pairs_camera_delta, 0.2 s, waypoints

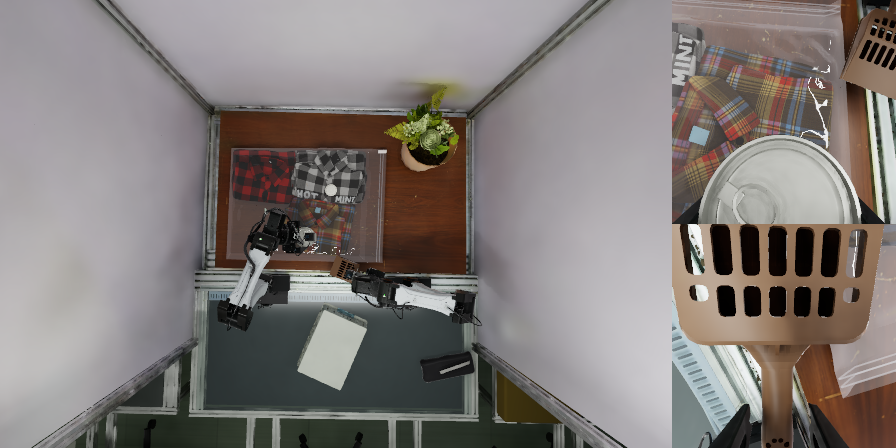R 131 224 1292, -15 -3 99, 32 -95 2, 38. L -124 52 1242, 61 3 79, 2 100 -5, 76. Camera 1387, 0 -5 -100

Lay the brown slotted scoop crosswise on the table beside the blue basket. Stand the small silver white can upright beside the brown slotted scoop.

R: position x=-9 y=+30 z=+8 rotation rx=-1.0 ry=-2.5 rz=-8.5 grip=-38 | L: position x=+16 y=+50 z=-6 rotation rx=-0.4 ry=+4.0 rz=+10.0 grip=-41
